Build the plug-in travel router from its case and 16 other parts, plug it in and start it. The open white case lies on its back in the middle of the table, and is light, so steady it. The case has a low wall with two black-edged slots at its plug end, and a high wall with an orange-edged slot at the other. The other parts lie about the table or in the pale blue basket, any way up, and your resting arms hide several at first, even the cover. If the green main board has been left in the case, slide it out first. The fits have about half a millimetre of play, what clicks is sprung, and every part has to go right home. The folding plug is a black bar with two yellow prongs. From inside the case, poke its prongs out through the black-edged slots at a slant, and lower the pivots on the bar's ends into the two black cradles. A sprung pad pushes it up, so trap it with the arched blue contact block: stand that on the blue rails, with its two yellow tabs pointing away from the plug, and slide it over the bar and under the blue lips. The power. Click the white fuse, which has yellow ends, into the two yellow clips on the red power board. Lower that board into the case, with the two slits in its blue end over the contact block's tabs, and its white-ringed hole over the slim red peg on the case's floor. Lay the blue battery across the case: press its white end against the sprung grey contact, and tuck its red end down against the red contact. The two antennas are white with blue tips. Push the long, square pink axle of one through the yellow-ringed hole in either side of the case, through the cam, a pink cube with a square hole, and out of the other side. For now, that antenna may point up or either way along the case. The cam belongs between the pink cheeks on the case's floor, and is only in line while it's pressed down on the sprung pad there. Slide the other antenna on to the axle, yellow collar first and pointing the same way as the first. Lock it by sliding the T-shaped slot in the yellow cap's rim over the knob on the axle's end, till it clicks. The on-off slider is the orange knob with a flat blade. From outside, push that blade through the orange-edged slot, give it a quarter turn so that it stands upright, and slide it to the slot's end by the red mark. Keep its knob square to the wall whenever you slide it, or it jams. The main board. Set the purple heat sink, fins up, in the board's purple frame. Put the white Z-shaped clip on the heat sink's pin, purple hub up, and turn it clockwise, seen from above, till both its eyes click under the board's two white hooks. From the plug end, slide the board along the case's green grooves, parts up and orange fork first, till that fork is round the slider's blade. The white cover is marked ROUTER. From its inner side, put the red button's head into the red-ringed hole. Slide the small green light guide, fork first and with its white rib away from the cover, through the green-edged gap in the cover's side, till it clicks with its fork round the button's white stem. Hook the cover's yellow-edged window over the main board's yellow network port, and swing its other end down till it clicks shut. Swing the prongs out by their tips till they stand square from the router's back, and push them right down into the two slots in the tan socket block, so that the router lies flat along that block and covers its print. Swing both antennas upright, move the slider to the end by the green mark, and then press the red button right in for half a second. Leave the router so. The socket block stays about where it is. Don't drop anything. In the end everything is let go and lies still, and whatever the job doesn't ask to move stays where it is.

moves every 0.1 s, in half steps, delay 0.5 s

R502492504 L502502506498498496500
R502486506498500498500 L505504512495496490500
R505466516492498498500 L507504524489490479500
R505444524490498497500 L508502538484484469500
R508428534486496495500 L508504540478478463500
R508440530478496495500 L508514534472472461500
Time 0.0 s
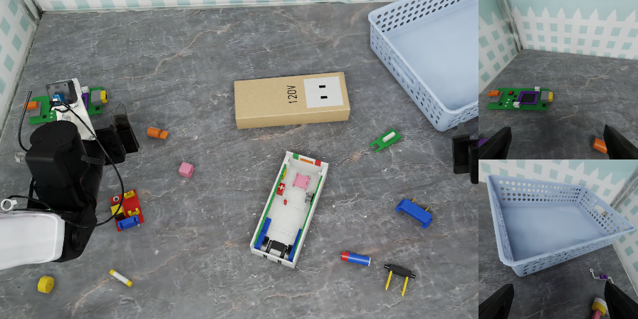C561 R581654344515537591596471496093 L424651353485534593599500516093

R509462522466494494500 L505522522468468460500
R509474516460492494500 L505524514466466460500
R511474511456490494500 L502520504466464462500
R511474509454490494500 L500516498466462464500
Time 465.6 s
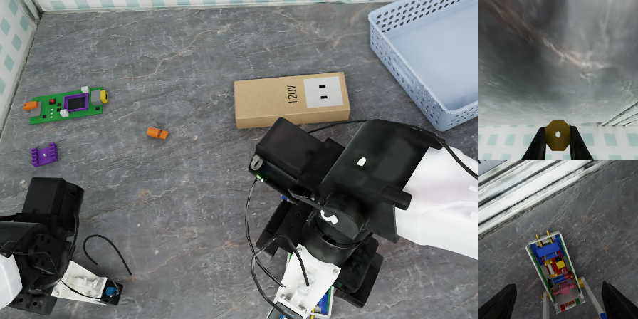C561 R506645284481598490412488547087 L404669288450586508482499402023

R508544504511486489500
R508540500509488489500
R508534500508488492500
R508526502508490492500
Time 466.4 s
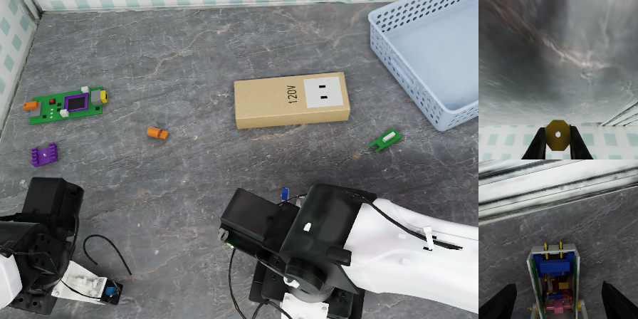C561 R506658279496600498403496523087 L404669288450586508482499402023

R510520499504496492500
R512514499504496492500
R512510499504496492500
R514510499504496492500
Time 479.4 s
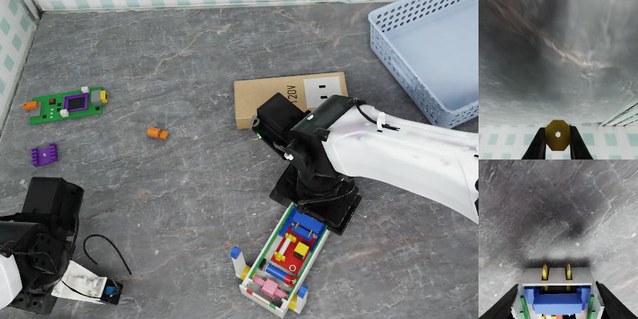C561 R511673315499600499585501447072 L404669288450586509482499402023

R502510500
R502510500
R502510500
R502510500
R502510500
R500508498500500498516 L506502504504498498490
R498504496500500498516 L510502507506494494490
R500500496500500498512 L521504511513482487490
R506486492 L531504516517472481490
R506478492 L539506520521464477490
R506474492 L543506520523458473490
R506454492 L545508518522454471490
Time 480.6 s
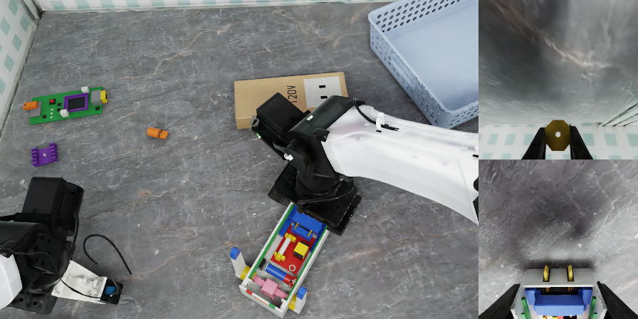C561 R511674315498600500585501447081 L404669288450586509483500401023

R508434492 L547508518520452471490
R505412490500496498500 L549508517518450471490
R505398488500492500500 L549506517518450469490
R507400482500478500500 L551506515516448469490
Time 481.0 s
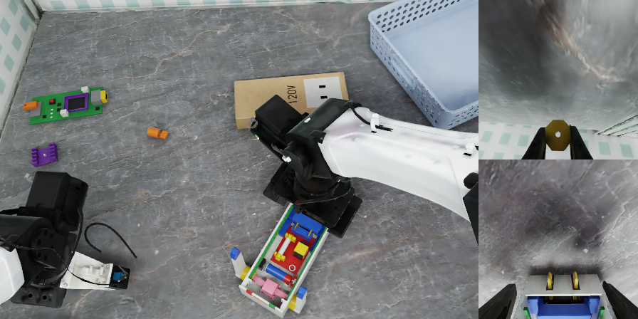C561 R510675316498600500584502446087 L407669291454588510495509401023

R507404476500464502500 L551506513514448469490
R506418470498452502500 L553506513512448469490
R504426464498444502500 L553504511510446469490
R500428464498440504491 L555504511508446470490
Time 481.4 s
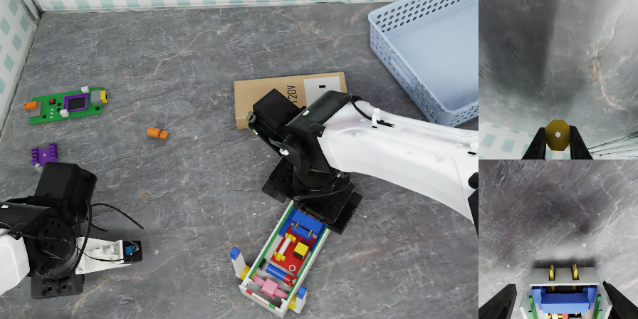C561 R510672316499600499584501446087 L413670294463592510518518403023

R498428466498438506491 L555502511506446470490
R498426468498436506482 L555502509504444472490
R498426468498436508482 L554502507502444472490
R498426466498436508482 L554502505501444472490
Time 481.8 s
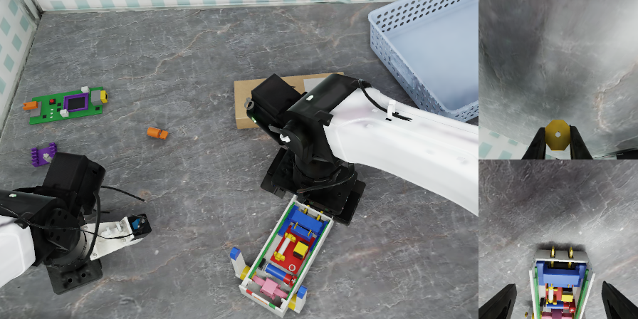C561 R510664315499600499590501457087 L420670296472596510542522412023

R500428464498436508482 L554502503499444472490
R500428464498436508482 L554500503497444472490
R500430464498436508482 L554500501495444472490
R500432464499436510485 L554500501493444474490
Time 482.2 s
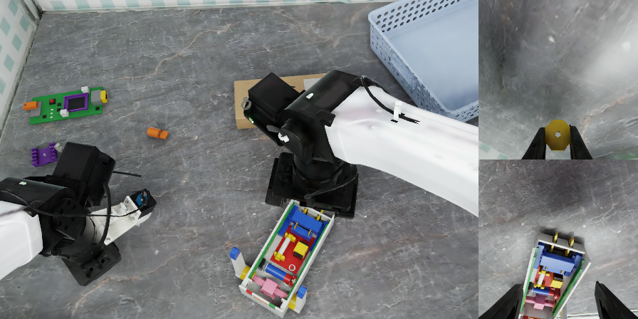C561 R509660312498600497598501483069 L427670299482598509565519427023

R500432464499434510491 L556500499491444474490
R500434464499434512500 L556498499489446477490
R498434464501436512500 L556498497487444477490
R500436464501436512500 L556496497485444477490
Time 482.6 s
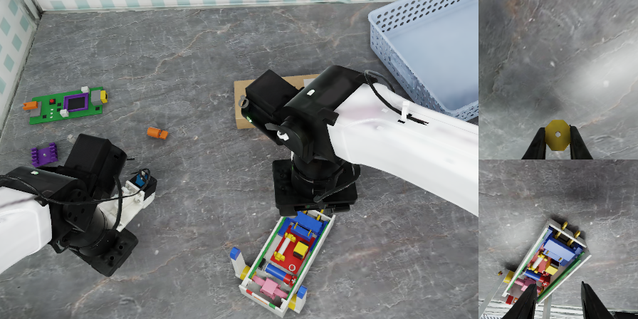C561 R509656309498600496599503510042 L433670300491599507583511446023

R500436464501436512500 L554496493483444477490
R500438464499436512500 L554496493481444479490
R500440464499436514500 L554496491479446479490
R500442462499436514500 L556496491477446481490
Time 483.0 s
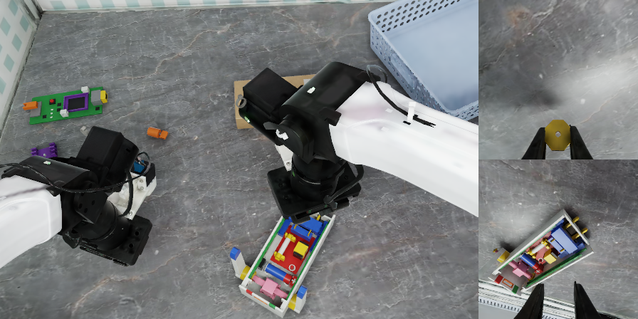C561 R508653307497600494593505537030 L441670301501600504595500469023

R500442460499436514500 L553494489475446481490
R502444460499434514500 L553494487473446483490
R502448460499434514500 L551494485471446484490
R502450460499436516500 L551494485469446486490
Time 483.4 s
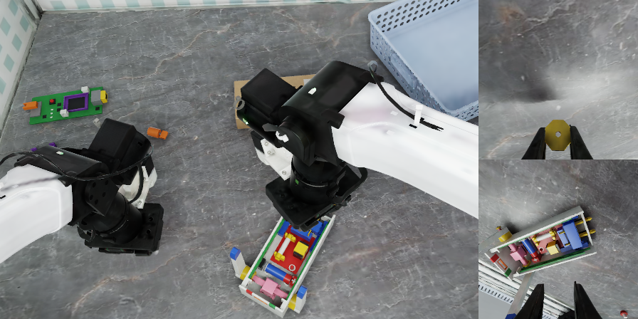C561 R508651304496600492579508561030 L448669302510599500599490495023

R502450460499436516500 L551492483469446486490
R504454458499436516500 L551492483467448488490
R506460456499436514500 L551492481465448488490
R508464454497436514500 L551492483463450490490
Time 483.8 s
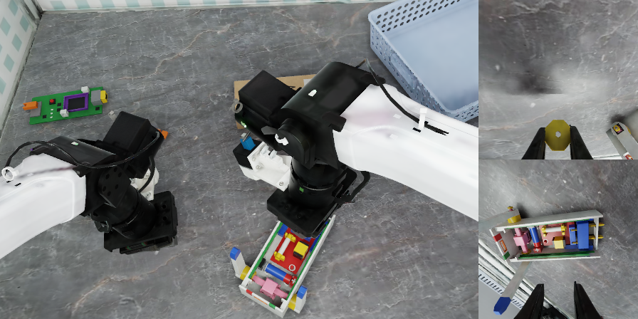C561 R507649302495599490559511580030 L455668303519598495596482520023

R508468454497436514500 L551492481461450490490
R508468456497436516500 L549490479462450492490
R506470456497436516500 L549490477460450492490
R504470456499436518500 L547490475460452494490
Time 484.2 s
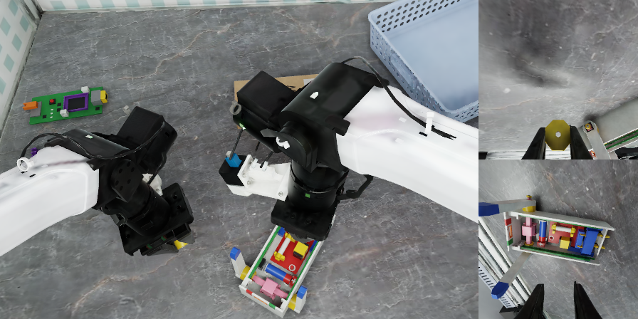C561 R506648300493599490534512593030 L462667302527596490587480545023

R502472458499436518500 L547492475458454496490
R502474458499436518500 L545504474464464496490
R500474460499436520500 L541514472470472498490
R502476458499436520500 L533518474478482497490
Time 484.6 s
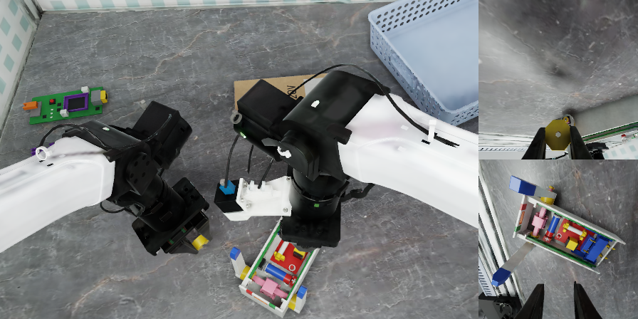C561 R507648297493599487507513599030 L469666301534593484573484567023

R502476458499438520500 L525520479486488499490
R500476460499438520500 L513518481488492499490
R500478460499438522500 L505516482488496499490
R500480460499438522500 L501514482488496501490
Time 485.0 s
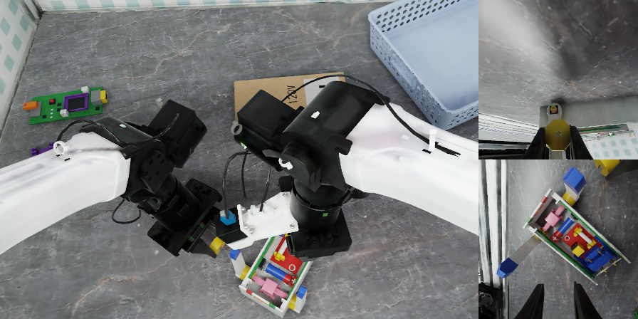C561 R507649294492599485479513597030 L476665300540589478558494581023

R502480460499436522500 L499514482490498501490
R500480460499436522500 L499512482490498501490
R500480460499436522500 L499512480490500501490
R500486460497446520500 L499510482490500501490
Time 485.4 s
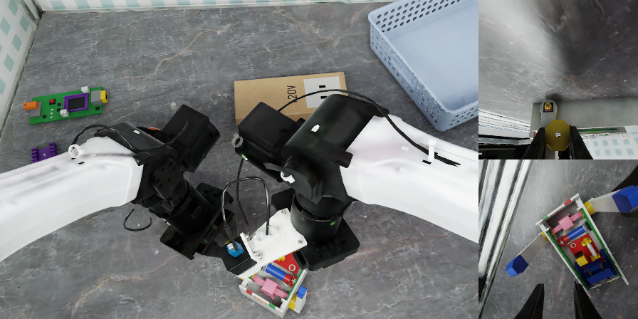C561 R507651291491598483453511588030 L480666299542588478553496584023

R500486464497456518500 L499506488494500500490
R500486466497466516500 L500502492
R501478472497476512500 L500500496
R499478472497482510500 L500500498
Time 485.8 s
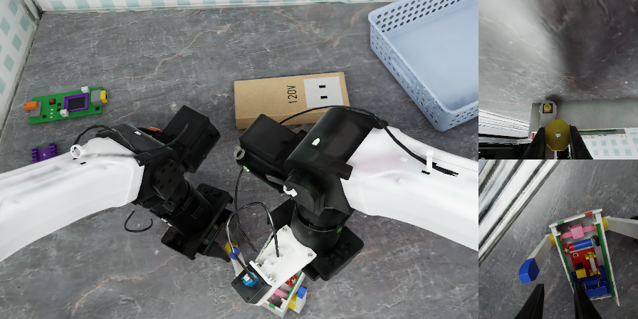C561 R507653288490598482431506572030 L480667298542588477552497585023

R499480474497488510500
R501484472496490508500
R502488472494492506500
R503480474494492508500
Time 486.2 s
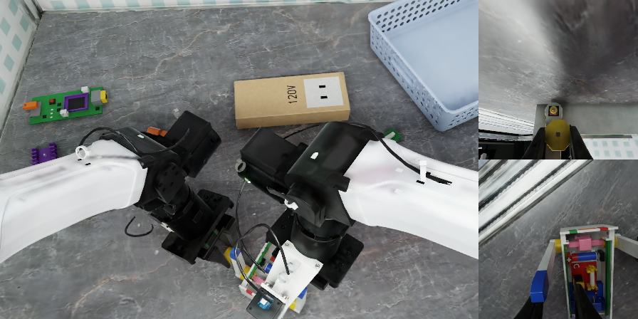C561 R506656286489597480418503558030 L480668297542587474552500585023

R503476476494494508500
R503474476494494506500
R503470478494494506500
R505470478494494506500
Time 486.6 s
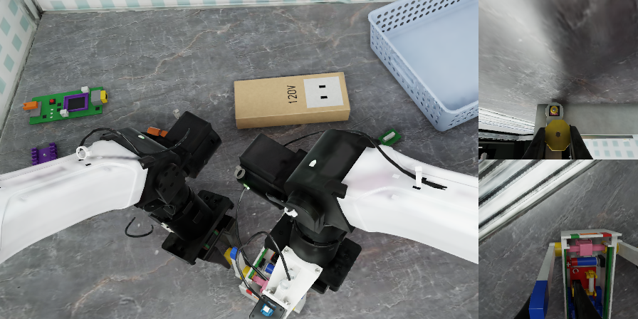C561 R506658285489597480416501555030 L480668297542587474552500585023

R505470476494494506500
R505472478494494504500
R507482482494496500500
R507494488
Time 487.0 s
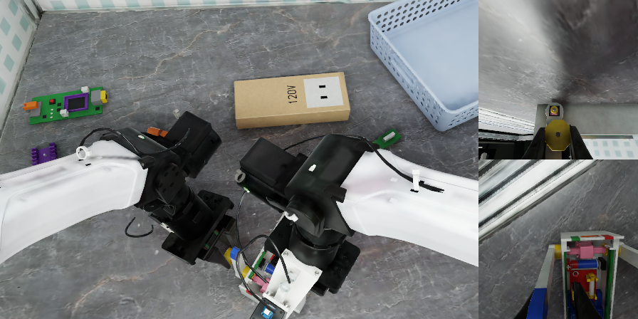C561 R506659285488597480416501554030 L480668296542587474552500585023

R504498496
hold
hold
R496500504
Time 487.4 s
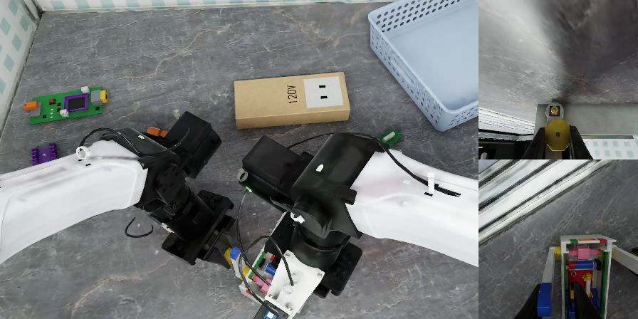C561 R505656283485597479415498552030 L480668296542587474552500585023

R496500504
R496500504
R496500504
R498500504
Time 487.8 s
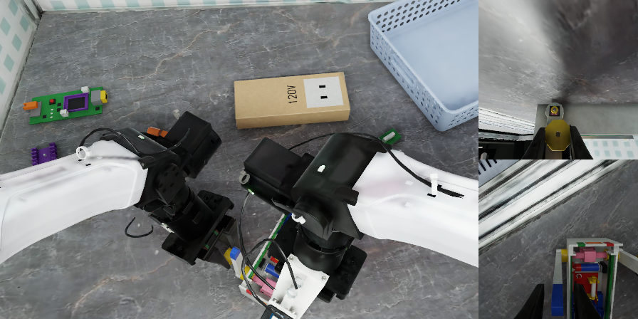C561 R506656282487596477414501552030 L480668296542587474552500585023

hold
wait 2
R498510500
R498520496502500500500
R498530494
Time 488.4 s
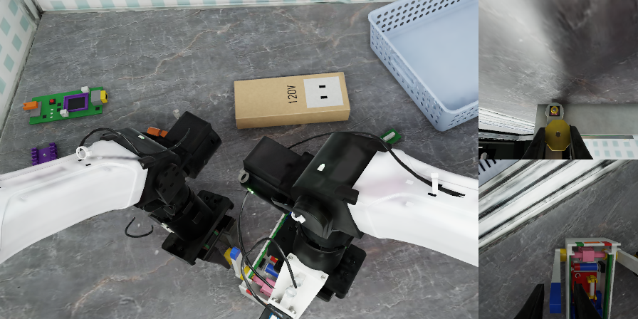C561 R506655282486596477414500552030 L480668296542587474552500585023

R499536490
R501536490
R500534494502502498500
R502532494
R502528496
R504528496
R504530496
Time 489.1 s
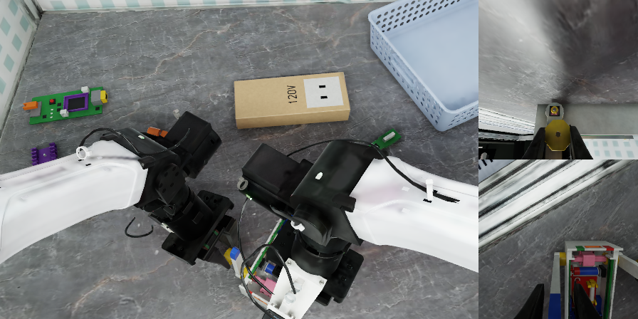C561 R505658281486596477414499551030 L480668296542587474552500585023

R506532494502502494500
R508528496500502494500
R508522498500502494500
R508520500502504494500
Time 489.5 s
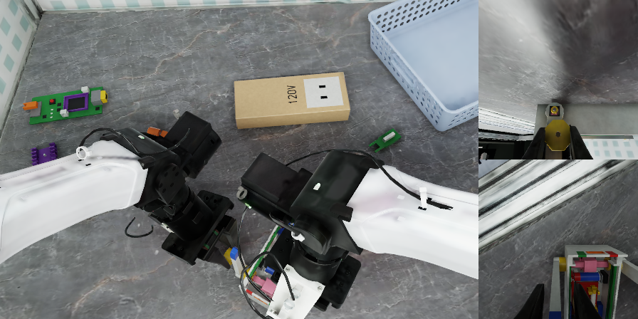C561 R505660280485596478414498550030 L480668296542587474552500585023

R510518499500504494500
R510518499500504494500
R508516500500502494500
R506510502
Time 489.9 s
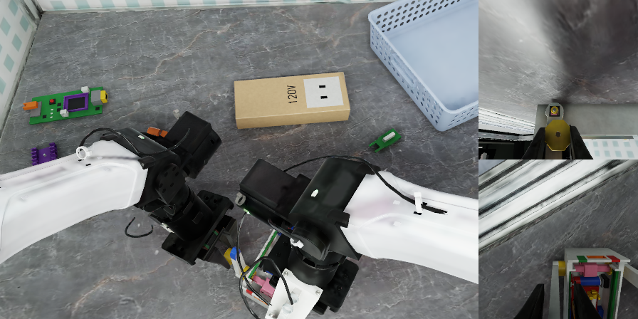C561 R504662280485596478413497550030 L480668296542587474552500585023

R502504502
hold
R502500500500500500491
R500500500500500500491
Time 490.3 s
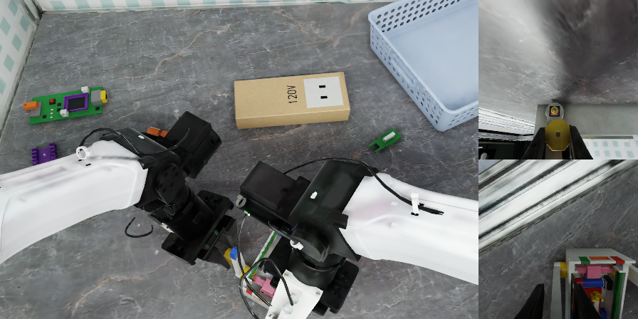C561 R505663279486597478414499551030 L480668296542587474552500585023

R500500500500500500483
R500498500500500500485
R500498500500500500488
R502498500500500500492
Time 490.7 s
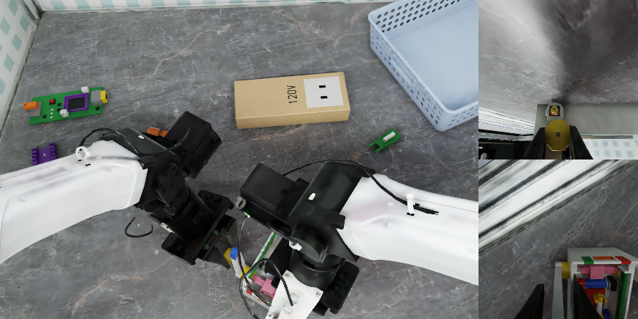C561 R505664280487597479414500551028 L480668296542587474552500585023

R500498500500500500495
R502498500500500500495
R502498500
R502500500
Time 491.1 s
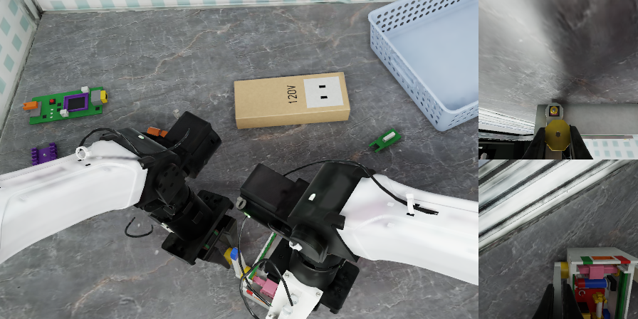C561 R505664280487597479414500551008 L480668296542587474552500585023

R502498500
R502498500
R502500500
R502500500
R500500498
R500500498
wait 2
L502500498
L504500496500498498490
L505500490
L509500487500494496490
L510500491500494496490
L510500497500494496490
L510500499498494496490
L510502499
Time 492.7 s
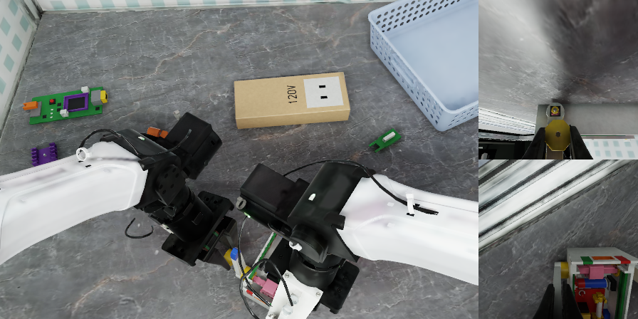C561 R505664280487597479414500551008 L480668296542587474553500585023

L508504500
L508504500
L508504502
L506504500
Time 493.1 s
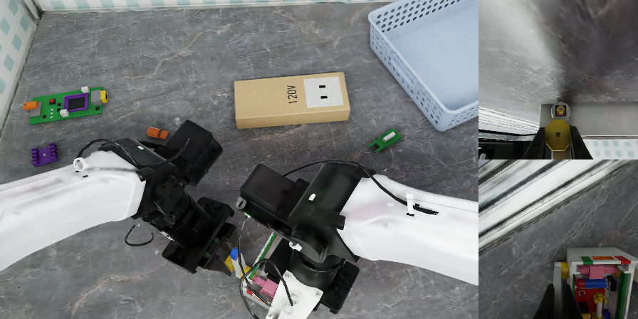C561 R505664280487597479414500551008 L480668294543587475551499586023

L506504500
L506504498
L506502498
L506502498
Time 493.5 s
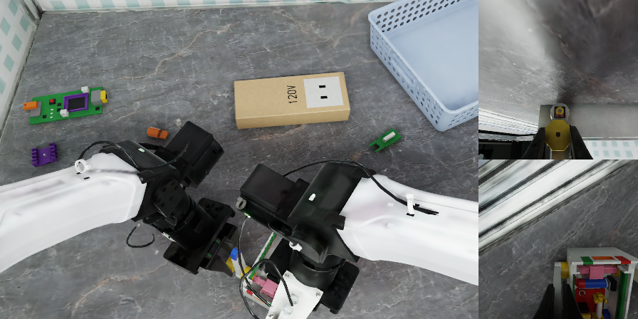C561 R505664280487597479414500551008 L481669294543587476550499586023

L504502498
L502504498
L502504498
L500504498
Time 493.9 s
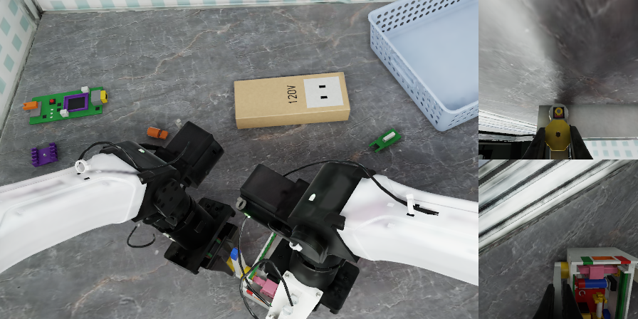C561 R505664280487597479414500551008 L481669294544587476550499586023

L500504500
hold
hold
hold
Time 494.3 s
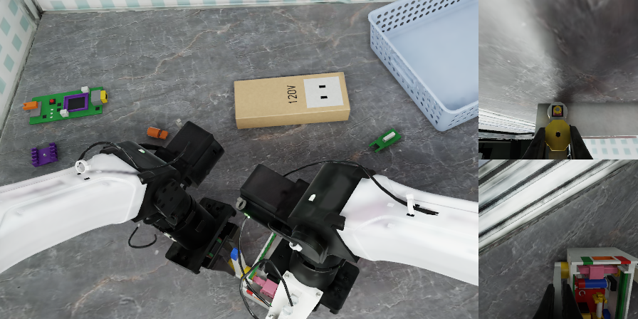C561 R505664280487597479414500551008 L481669294545586476550499587023

hold
hold
hold
hold
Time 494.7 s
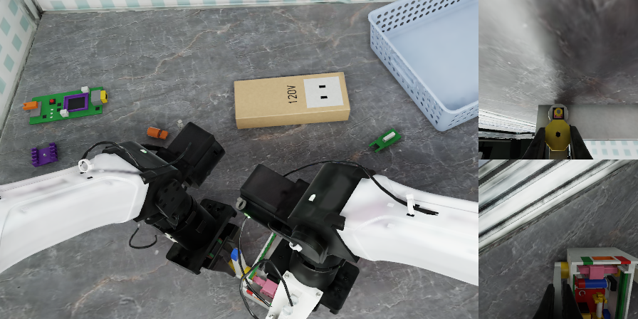C561 R505664280487597479414500551008 L481669294544586475550500587023

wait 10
L500500500500502498490
L500504500
L502506502
L502506500500504498490
L502506500
L502506500
L502508500
L502510500
L502512500
L500516500
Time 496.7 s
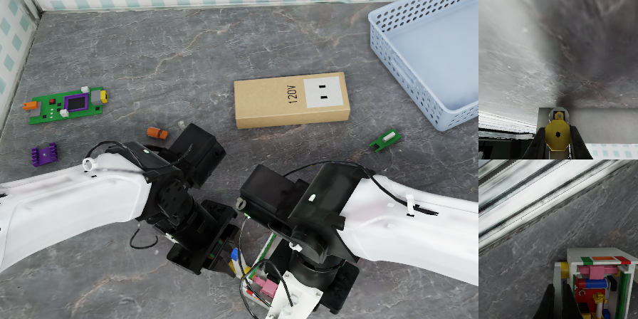C561 R505664280487597479414500551008 L481670294544586474550501587023

L500520498
L496522498
L492526496500502502490
L494520498
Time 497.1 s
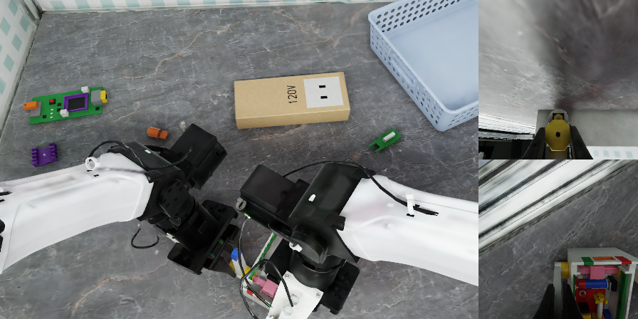C561 R505664279487597479414500551008 L482671294544586474551500586023

L492516498
L488516497500502504490
L490514497
L490512497
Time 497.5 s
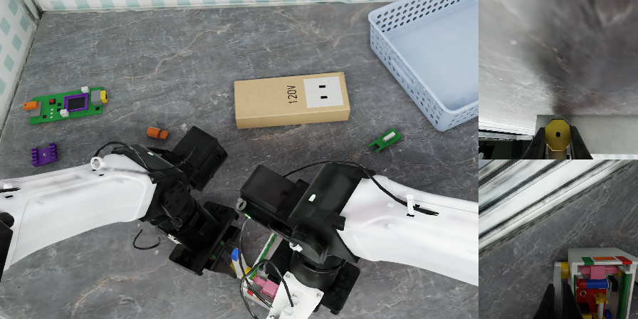C561 R505664279487597478414500551008 L482673294544586473551501586023

L490510497
L490508497
L490508499
L490508499
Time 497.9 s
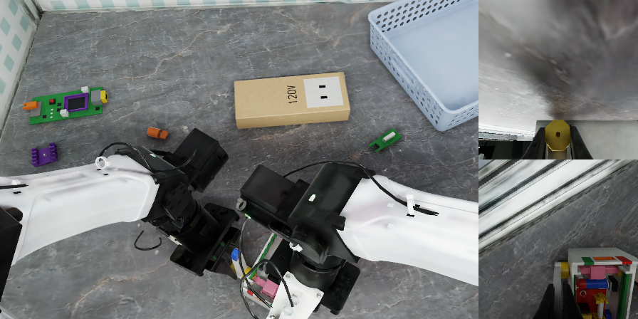C561 R505664279487597478414500551008 L482674294544586473551501586023

L490508497
L490508499
L490508499
L492506496
L492506496
L492506496
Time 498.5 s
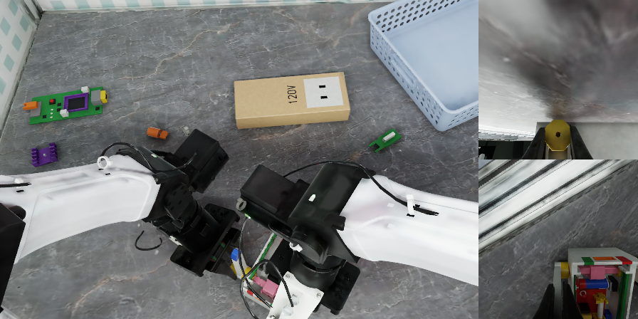C561 R505664279487597478414500551008 L482675294544586473552501586023

L492506496
L492506496
L492506496
L492506496
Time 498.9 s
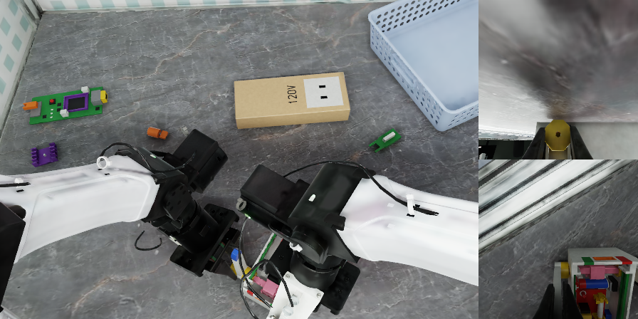C561 R505664279487597479414500551008 L482675294544585473552501586023

L492506496
L492506496
L492506496
L496504496
L500502496500502502490
L500502496
L502500496
L502500496500502500515
L500500498500502500515
L502498498500502500511
L512492501
L514488501
L512488503
L512488503
L510490503
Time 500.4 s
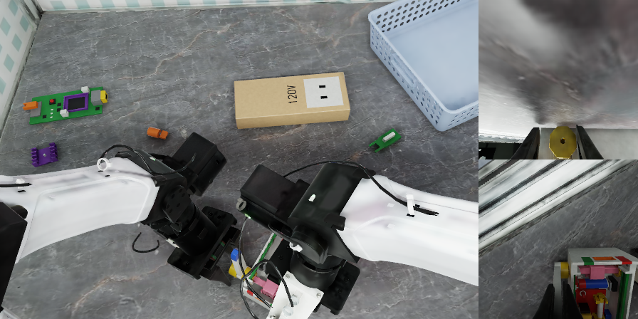C561 R505664279487597479414500551008 L480676293542587473552502585037

L504484506
L494478508500498496500
L485466513
L479454515
L481452515
